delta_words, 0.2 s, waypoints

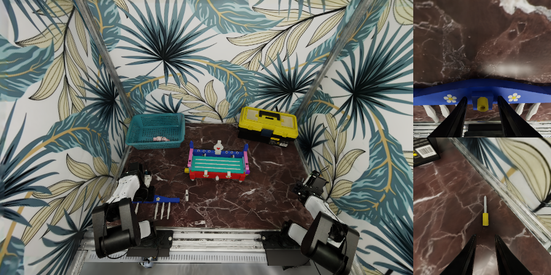R 527 843 344, 38 76 52, 81 0 -59, 33. L -286 860 290, 0 100 1, 100 0 2, 52. Camera 893, 2 78 63, 100 -2 0

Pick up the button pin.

R tipaway 0 open 1 L right 1 down 2 near 2 tipaway 0 close 4
